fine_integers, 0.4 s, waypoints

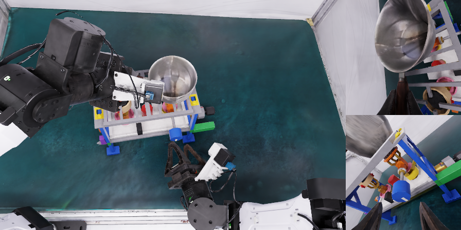R 188 -29 133, 95 29 -8, 14 -67 -73, 55. L 298 81 268, 56 -49 -67, -71 13 -69, 12. Camera -14 21 724, 44 -5 -90, -2 -100 5
18786,-2904,13285,-18325,4977,-14857,5459,29802,8073,26836,-15634,22065,-11747,1245

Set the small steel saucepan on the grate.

18793,-2897,13267,-18325,4979,-14859,5484,29535,8386,26475,-15894,21975,-11698,0
